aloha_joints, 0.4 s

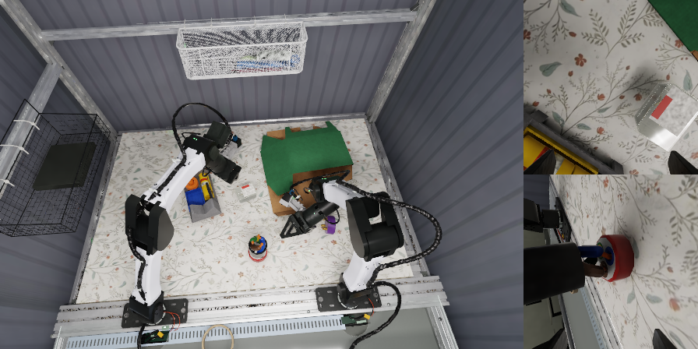R joints 10 103 55 -65 -57 -33, 198 -128 75, -35 79 -50, 31 -41 -86, 61. L joints -28 124 116 -65 5 10, 427 63 120, 21 -20 -96, -62 -78 3, 82. Camera -87 -37 962, 51 -2 -86, -7 -100 -1
[-0.490, 2.172, 2.028, -1.135, 0.086, 0.167, 0.88, 0.174, 1.797, 0.962, -1.128, -0.993, -0.577, 0.65]

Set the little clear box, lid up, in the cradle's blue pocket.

[-0.523, 2.102, 1.823, -0.933, 0.226, 0.500, 0.88, 0.174, 1.797, 0.962, -1.128, -0.993, -0.577, 0.64]
